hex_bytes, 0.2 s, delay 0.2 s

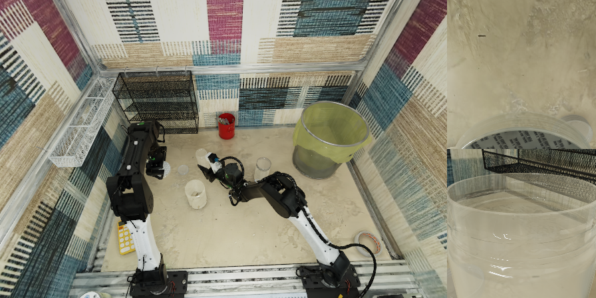R -112 833 579, -77 4 64, 64 -3 77, 53. L -285 765 504, 0 100 1, -7 -1 100, 84. Camera 905, -2 78 62, 100 2 0

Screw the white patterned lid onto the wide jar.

7A38017FB7F37FA7FBDC8800800800800800800884
